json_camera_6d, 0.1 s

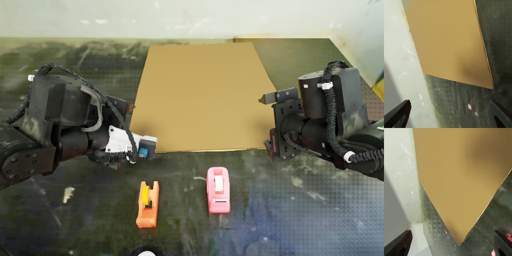R 168 -15 505, -25 -17 95, 19 96 22, 94. L -146 -1 502, 32 -14 94, -24 95 23, 94. Camera 515, -1 -68 -73
{"right": {"position": [0.168, -0.015, 0.505], "rotation": [0.951, -0.231, 0.207, 0.185, 0.959, 0.216], "gripper": 0.094}, "left": {"position": [-0.146, -0.001, 0.502], "rotation": [0.916, 0.293, -0.272, -0.236, 0.945, 0.226], "gripper": 0.094}}

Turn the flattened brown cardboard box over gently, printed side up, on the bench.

{"right": {"position": [0.168, -0.019, 0.505], "rotation": [0.958, -0.211, 0.194, 0.162, 0.957, 0.241], "gripper": 0.094}, "left": {"position": [-0.139, -0.007, 0.498], "rotation": [0.899, 0.321, -0.299, -0.246, 0.933, 0.262], "gripper": 0.094}}
